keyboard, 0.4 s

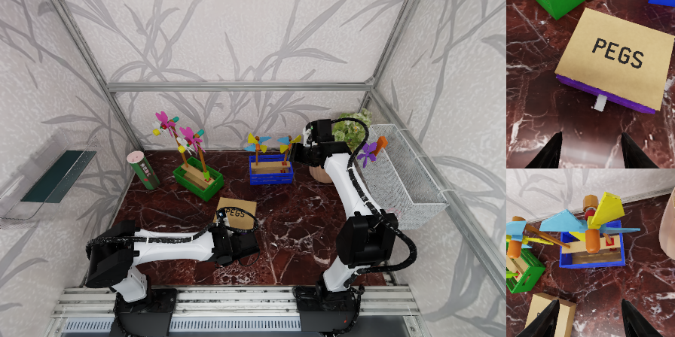R 165 606 573, -28 74 62, 94 34 2, 59. L -101 779 324, -11 78 62, 98 -3 20, 54. Camera 878, 0 76 65, 100 0 0

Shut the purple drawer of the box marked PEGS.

L> r1
